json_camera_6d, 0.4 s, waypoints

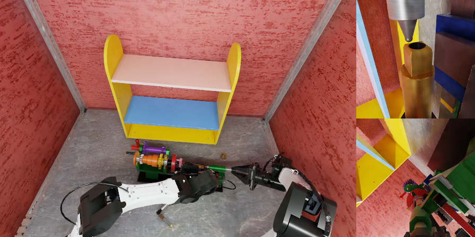R 243 223 801, -83 -12 54, -10 99 8, 21. L 41 204 814, -2 -31 95, -10 95 30, 18. Camera 882, 3 -66 -75
{"right": {"position": [0.243, 0.223, 0.801], "rotation": [0.547, -0.012, 0.837, -0.097, 0.992, 0.078], "gripper": 0.021}, "left": {"position": [0.041, 0.204, 0.814], "rotation": [0.995, 0.090, 0.047, -0.100, 0.947, 0.304], "gripper": 0.018}}

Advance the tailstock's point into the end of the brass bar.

{"right": {"position": [0.243, 0.223, 0.801], "rotation": [0.548, -0.011, 0.836, -0.097, 0.992, 0.077], "gripper": 0.000}, "left": {"position": [0.037, 0.201, 0.812], "rotation": [0.995, 0.086, 0.043, -0.095, 0.947, 0.307], "gripper": 0.000}}
